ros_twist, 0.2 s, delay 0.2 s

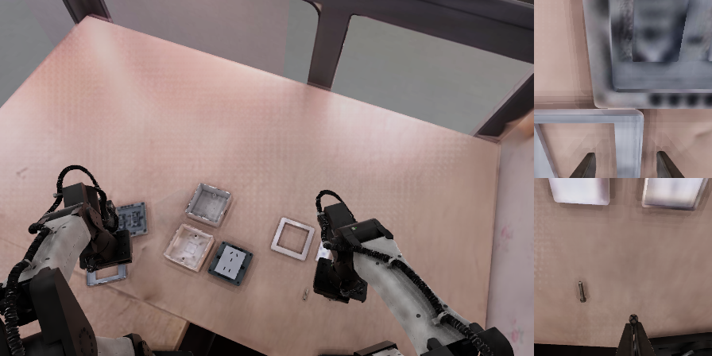R 149 -160 51, -21 5 -98, -26 -97 0, 2. L 224 324 17, 1 1 -100, 25 -97 -1, 45. Camera 21 -5 839, 46 -1 -89, 2 -100 2

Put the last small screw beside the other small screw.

right_twist: {linear: {x: -0.016, y: -0.011, z: -0.041}, angular: {x: -0.02, y: 0.06, z: 0.06}}
right_gripper: {position: 0.000}
left_twist: {linear: {x: 0.000, y: -0.001, z: -0.005}, angular: {x: 0.00, y: 0.01, z: -0.03}}
left_gripper: {position: 0.044}
